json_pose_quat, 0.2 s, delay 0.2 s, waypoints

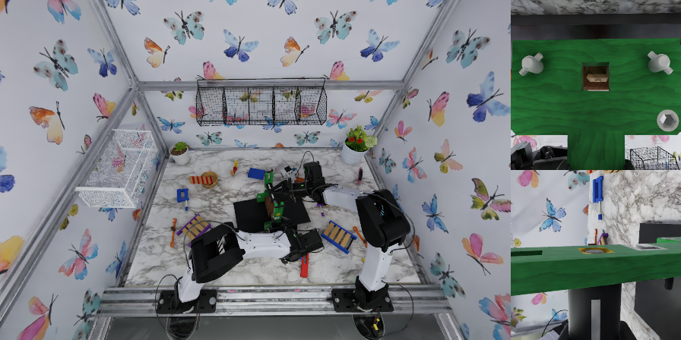R 365 -4 137, 5 96 -28, 6 -28 -96, 28. L 262 -22 100, 86 16 -48, -19 98 -1, 32. Camera -117 68 881, 63 0 -78, -1 -100 0
{"right": {"position": [0.365, -0.004, 0.137], "rotation": [0.600, -0.799, -0.008, -0.036], "gripper": 0.028}, "left": {"position": [0.262, -0.022, 0.100], "rotation": [0.507, -0.086, 0.857, 0.043], "gripper": 0.032}}

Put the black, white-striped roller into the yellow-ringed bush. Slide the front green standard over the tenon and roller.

{"right": {"position": [0.364, -0.004, 0.137], "rotation": [0.599, -0.800, -0.005, -0.041], "gripper": 0.000}, "left": {"position": [0.262, -0.022, 0.092], "rotation": [0.502, -0.081, 0.860, 0.051], "gripper": 0.000}}
